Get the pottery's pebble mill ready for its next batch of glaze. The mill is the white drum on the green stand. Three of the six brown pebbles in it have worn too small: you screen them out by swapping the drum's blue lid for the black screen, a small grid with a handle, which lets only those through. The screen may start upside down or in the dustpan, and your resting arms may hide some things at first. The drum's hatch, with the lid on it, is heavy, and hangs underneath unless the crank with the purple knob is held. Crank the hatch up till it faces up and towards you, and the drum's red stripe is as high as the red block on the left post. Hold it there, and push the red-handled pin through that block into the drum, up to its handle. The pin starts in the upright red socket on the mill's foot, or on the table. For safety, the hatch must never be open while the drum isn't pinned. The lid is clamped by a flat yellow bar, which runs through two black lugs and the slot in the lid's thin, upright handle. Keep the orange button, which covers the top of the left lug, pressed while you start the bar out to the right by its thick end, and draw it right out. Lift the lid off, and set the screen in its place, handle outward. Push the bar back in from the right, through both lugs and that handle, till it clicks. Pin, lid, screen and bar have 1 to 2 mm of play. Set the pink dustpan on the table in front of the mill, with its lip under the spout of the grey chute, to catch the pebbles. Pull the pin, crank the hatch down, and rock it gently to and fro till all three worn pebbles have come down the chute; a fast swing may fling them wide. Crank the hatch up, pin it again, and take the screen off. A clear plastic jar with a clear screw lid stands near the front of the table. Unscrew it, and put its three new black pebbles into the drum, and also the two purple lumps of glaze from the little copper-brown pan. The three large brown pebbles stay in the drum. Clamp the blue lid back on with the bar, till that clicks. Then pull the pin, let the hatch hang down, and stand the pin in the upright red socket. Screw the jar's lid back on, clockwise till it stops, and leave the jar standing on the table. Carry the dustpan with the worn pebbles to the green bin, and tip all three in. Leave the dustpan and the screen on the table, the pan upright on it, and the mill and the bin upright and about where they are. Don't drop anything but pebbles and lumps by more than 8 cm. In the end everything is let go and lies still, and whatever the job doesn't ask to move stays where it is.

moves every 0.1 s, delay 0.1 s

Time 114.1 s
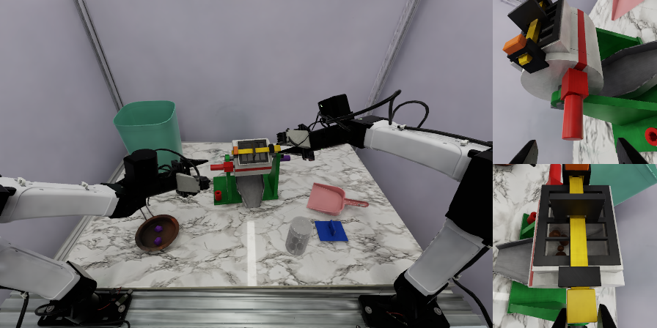C540 R529597387421552533492438578021 L476613376577519561509591460060

R495496497500497502500
R496496498501498502518
R497497499501498502519
R497498500501499501513
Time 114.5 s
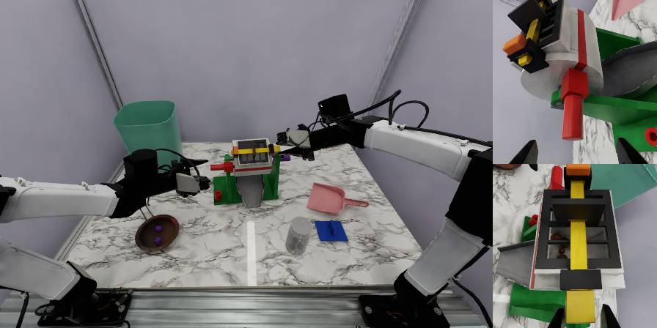C540 R528596386420551532491438578032 L476613376577519561509591460060

R498499500
hold
hold
R499500500500500500520
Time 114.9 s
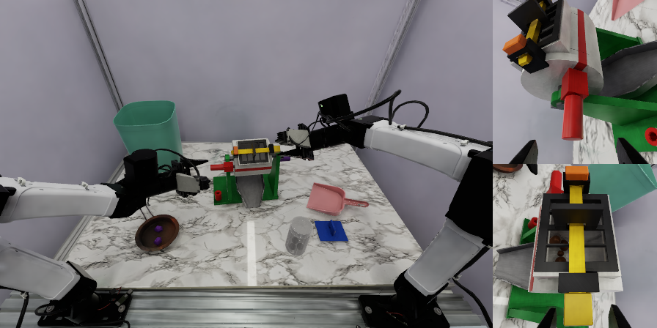C540 R528596386419550531491437578038 L476613376577519561509591460060

R500500500500500500520
R500501500500500500513
hold
hold
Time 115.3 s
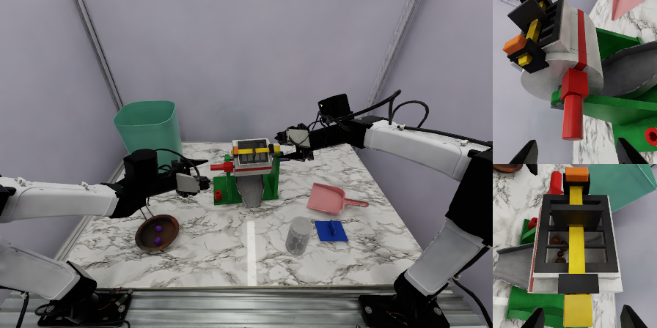C540 R527596386419550531491437577058 L476613376577519561509591460060

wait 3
R506499499
R512496497499501499500
R520491494
R527487490
R545492487495506496500
R558499484491510494500
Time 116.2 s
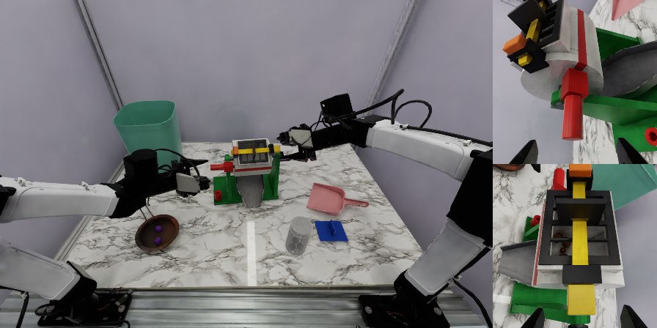C540 R531596386420551531491438578058 L476613376577519561509591460060

R569520482484515490500
R574542482477519487500
R576557482472522484500
R578563483470523482500
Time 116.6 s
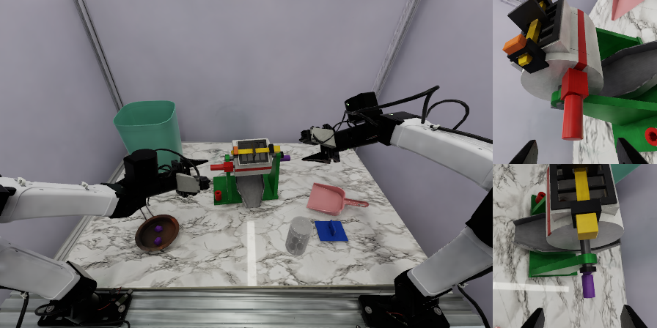C540 R549598384428559536499447585058 L476613376577519561509591460060

R579561482471524482496
R580559481471524482500
R579561479471524481495
R579562478470524481500
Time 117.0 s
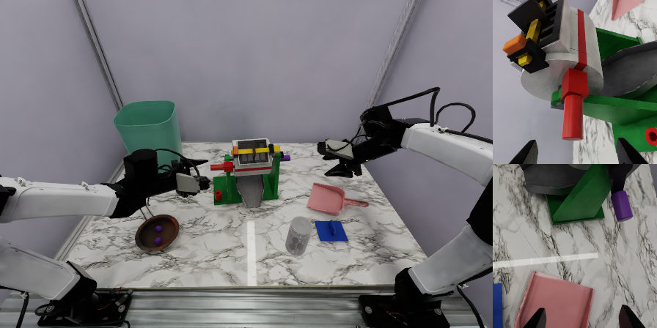C540 R570613383446577535514468594055 L476613376577519561509591460060

R574562478470522482500
R569559477471521484500
R561551477473519485500
R555545477475517487500
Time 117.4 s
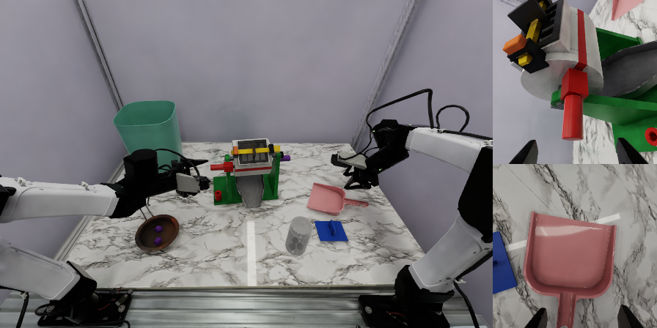C540 R591628382464590525530486594053 L476613376577519561509591460060

R539531479481513490500
R525519481486509493500
R513508483491506496500
R509505484492504497500
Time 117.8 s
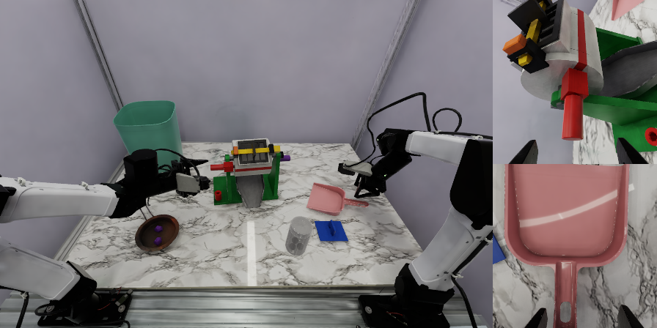C540 R601637381474595518539494592053 L476613376577519561509591460060

R507504485492504498500
R506504485492504498500
R505504487493503498500
R504503490495503499500
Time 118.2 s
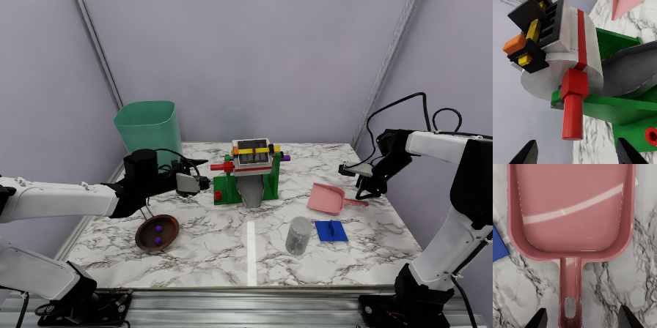C540 R601637379476596514540496592053 L476613376577519561509591460060

R503502494497502500500
R502502497
hold
hold
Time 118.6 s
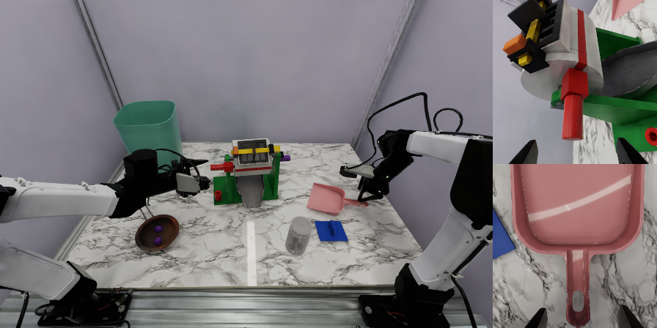C540 R603638378477597512542499591053 L476613376577519561509591460060

hold
hold
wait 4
R498507502
R497514503
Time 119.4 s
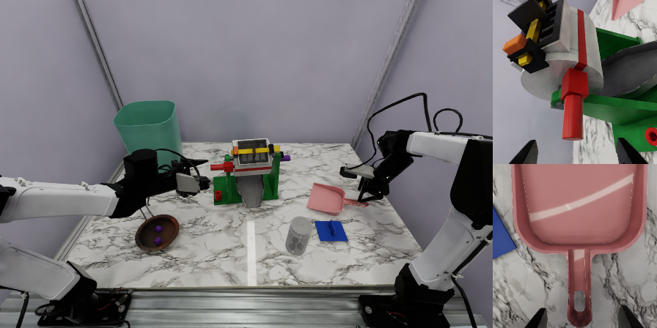C540 R603638377477597511542500591053 L476613376577519561509591460060

R496519504
R495519507
R495517508
R494514509503501500500
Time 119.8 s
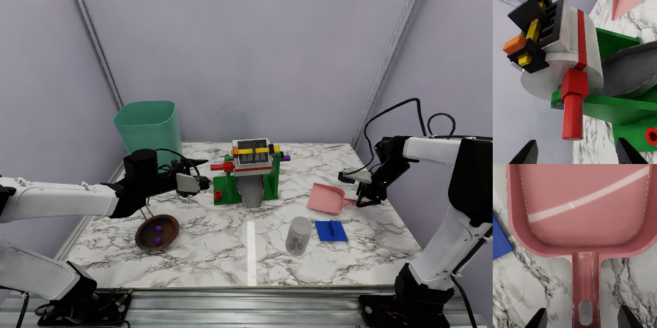C540 R602644376477597509543502590053 L476613376577519561509591460060

R493513508503500500500
R493513508
R493509508
R495505507
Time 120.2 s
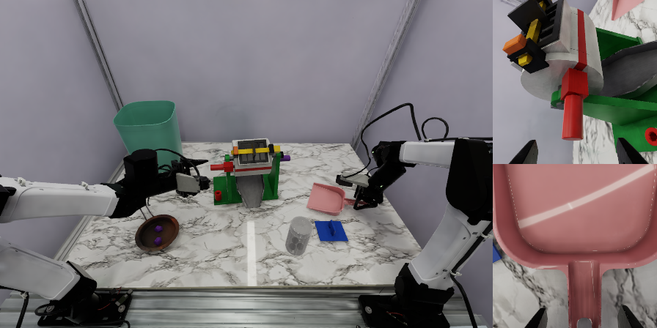C540 R602648377477597510544501590053 L476613376577519561509591460060

R495501506502499500481
R495500504502499500481
R495500503501499500488
R495500503
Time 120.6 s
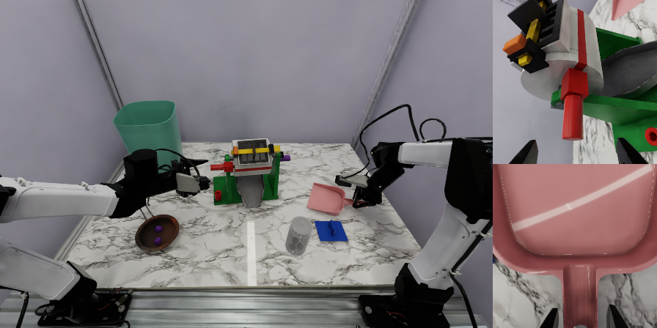C540 R602649378477597511544500590035 L476613376577519561509591460060

R496499503
R498499502
R499499502501500500482
R500499502501500500482
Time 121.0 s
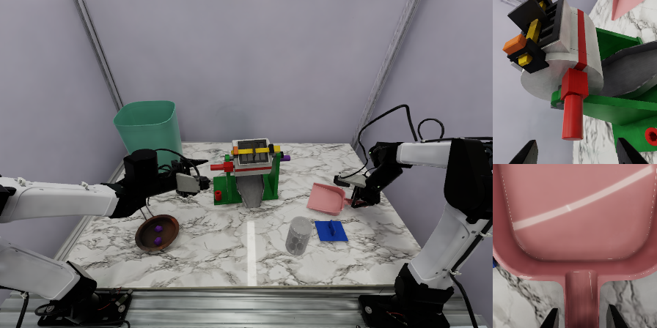C540 R601649378477597511543500590032 L476613376577519561509591460060

R500499501500500500489
R500499501500500500494
R500499501500500500494
R500499501500500500494
R500499501500500500477
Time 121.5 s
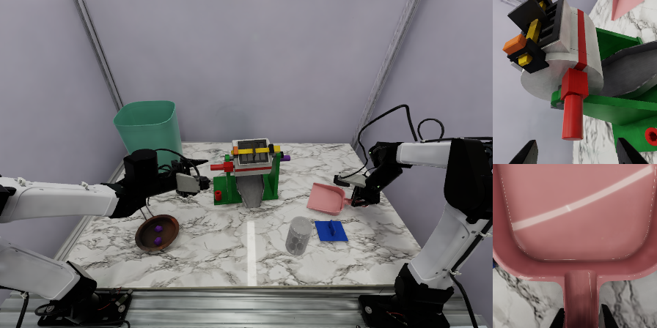C540 R601649378477597511543500590024 L476613376577519561509591460060

hold
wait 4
R500499502
R500492502
R500484501
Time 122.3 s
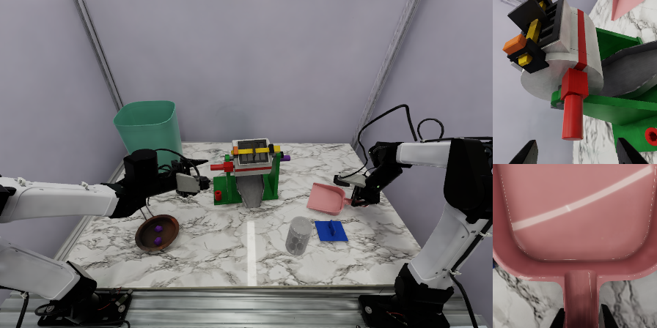C540 R601649378477597511543500590023 L476613376577519561509591460060

R500477501
R500473499
R500479496
R500484495
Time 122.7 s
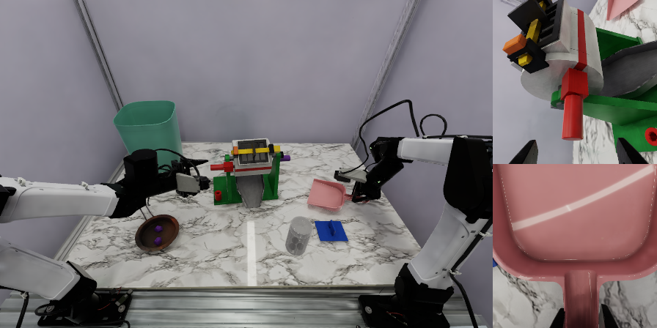C540 R601645380477597512543499590023 L476613376577519561509591460060

R500489494
R500490495
R500489497
R500489498
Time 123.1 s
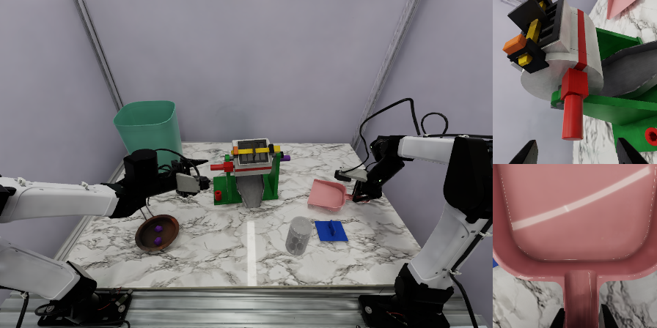C540 R601644379476597510543501590023 L476613376577519561509591460060

R500490499
R501491500
R501495500
hold
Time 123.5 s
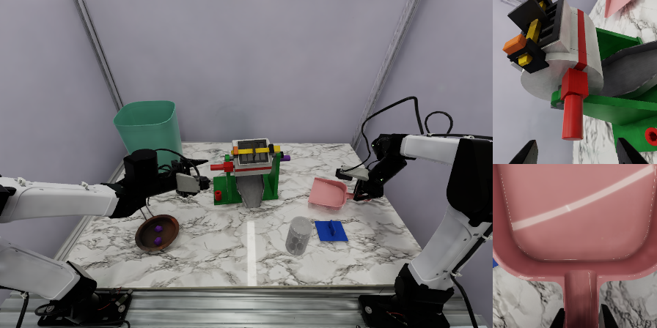C540 R600641379477597511543500590023 L476613376577519561509591460060

hold
hold
R499485500499503499490
R499469500498506498490
R496448498496510497490
